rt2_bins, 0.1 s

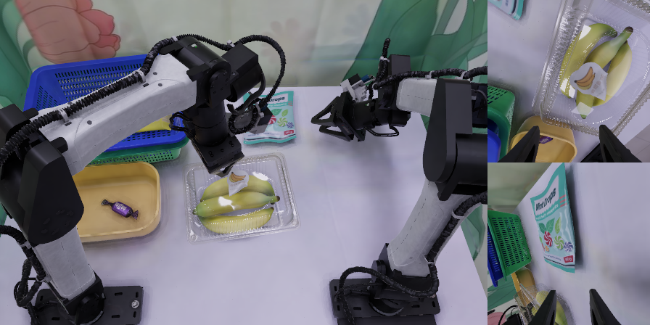R 373 -200 68, 28 71 -65, -16 -63 -76, 32. L 235 32 155, 0 -3 -100, -88 -47 1, 60. Camera -128 -9 768, 50 -2 -87, -3 -100 0

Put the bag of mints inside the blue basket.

0 128 128 127 129 129 129 169 127 126 126 128 129 128 91
